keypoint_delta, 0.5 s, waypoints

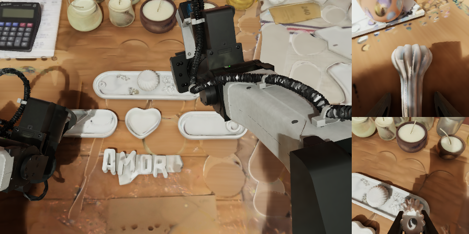R 23 528 396, -24 70 67, 94 1 33, 24. L -335 609 238, -63 68 38, 52 1 85, 59. Camera 625, 0 89 46, 100 0 0

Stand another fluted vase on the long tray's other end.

R500508500516501506484501495 L500500500474499458526500542
